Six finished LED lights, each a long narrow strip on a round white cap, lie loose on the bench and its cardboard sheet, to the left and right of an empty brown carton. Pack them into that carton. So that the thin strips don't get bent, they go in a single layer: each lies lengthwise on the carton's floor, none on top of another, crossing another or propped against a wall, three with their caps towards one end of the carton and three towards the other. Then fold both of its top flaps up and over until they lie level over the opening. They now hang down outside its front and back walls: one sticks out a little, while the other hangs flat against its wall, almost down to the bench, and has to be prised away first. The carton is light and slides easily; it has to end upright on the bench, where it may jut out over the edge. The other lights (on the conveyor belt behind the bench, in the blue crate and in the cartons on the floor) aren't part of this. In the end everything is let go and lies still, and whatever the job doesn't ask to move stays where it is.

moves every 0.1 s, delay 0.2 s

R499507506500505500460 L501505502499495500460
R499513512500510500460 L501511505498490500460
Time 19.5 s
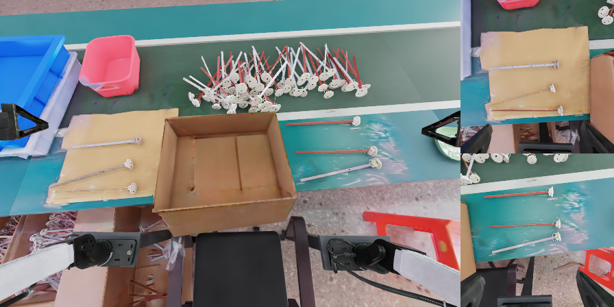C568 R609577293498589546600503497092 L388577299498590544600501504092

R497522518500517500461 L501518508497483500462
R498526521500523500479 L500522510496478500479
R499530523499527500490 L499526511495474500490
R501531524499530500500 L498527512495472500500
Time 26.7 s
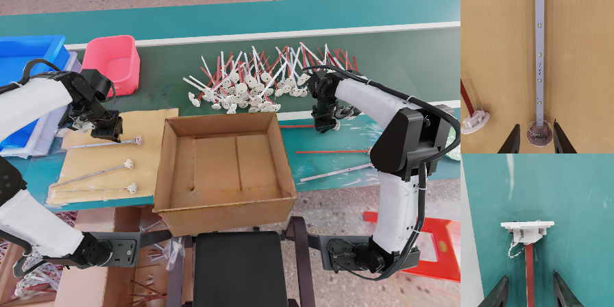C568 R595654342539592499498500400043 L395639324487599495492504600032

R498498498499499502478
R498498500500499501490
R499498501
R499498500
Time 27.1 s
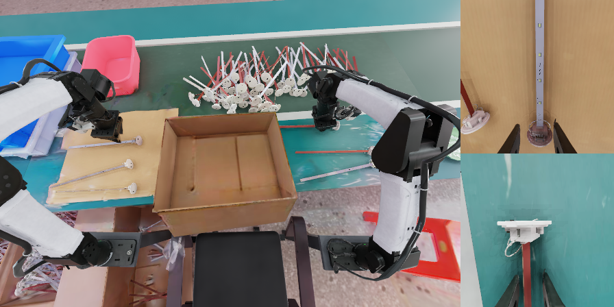C568 R594654341537593499498500400022 L395639324487599495492504600032

R500498500
R500498500500500500478
R500499501500500500478
R500499501501500500494
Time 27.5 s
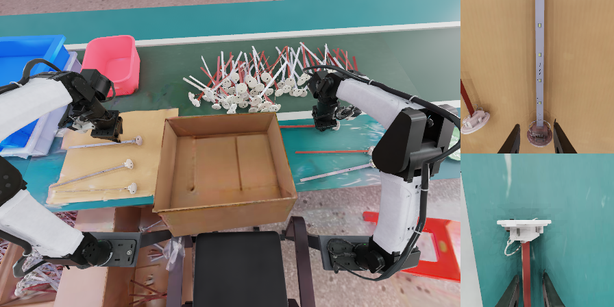C568 R594654341537593499499500400022 L395639324487599495492504600032

hold
hold
hold
hold
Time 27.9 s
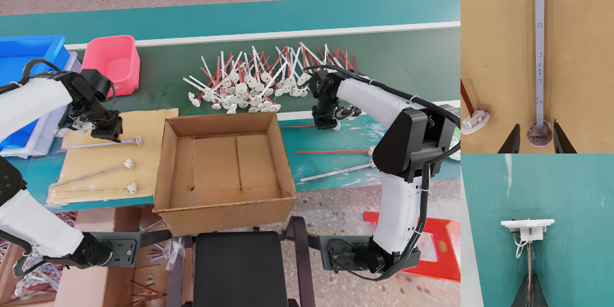C568 R594653341537593500499500400002 L394639324487599495492504600032

hold
R502491500
R504481501
R514462503
R523445507
R520453511504500500498
R511471511505500500498
R502491506
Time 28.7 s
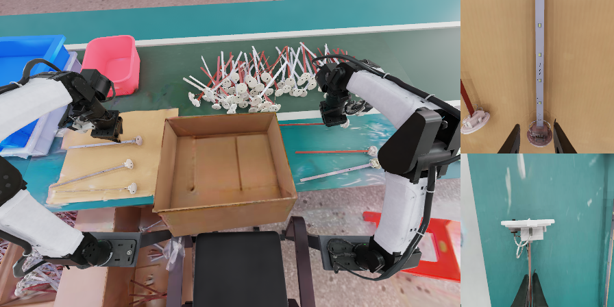C568 R597646339537593496498496400002 L395639324487599495492504600032

R499500502
R499500502
R499500502
R499500503
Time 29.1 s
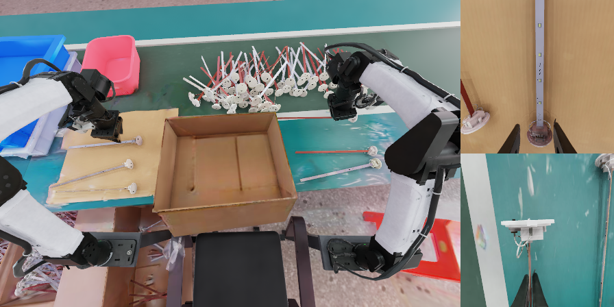C568 R601638342536593500497501400002 L395639324487599495492504600032

R499502502
R500504501
R500506500
R500506500
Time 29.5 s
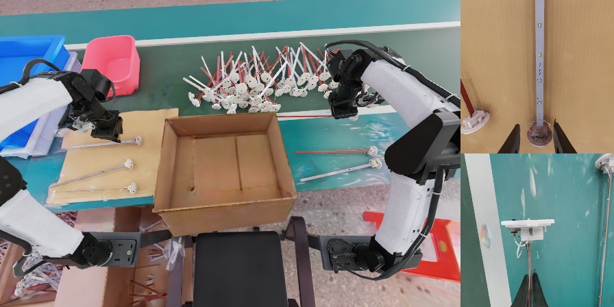C568 R601637343536593501497502400002 L395639324487599495492504600032

R499507499
R499506499
R499503499
hold
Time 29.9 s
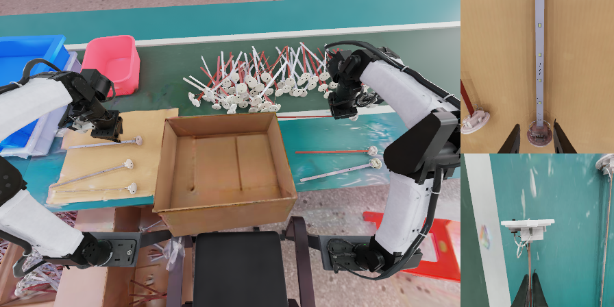C568 R601637343537593501498502400002 L394639324487599495492504600032

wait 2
R502493499499494501498 L496512502
R504486497498489501498 L491525503
R505477496498482502498 L491531498
R506469494499477502498 L493532491495501500500
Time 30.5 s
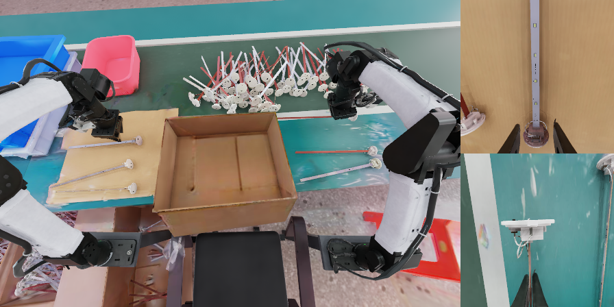C568 R601638343537593500501500400002 L394640326487599498492501600032

R503460493500474503498 L497522492496502500500
R500456493501472504498 L499515494498502500500
R494459492500472504498 L499509494
R489465490498472504498 L500506494
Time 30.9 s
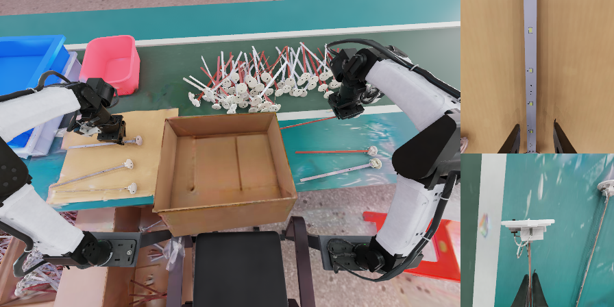C568 R601634341536593503520495402002 L392648326487599496490502600032

R481470489498472503498 L500504494
R473472487498471503498 L500503495
R463473486499470503498 L500503495
R458473486500471503498 L500503495
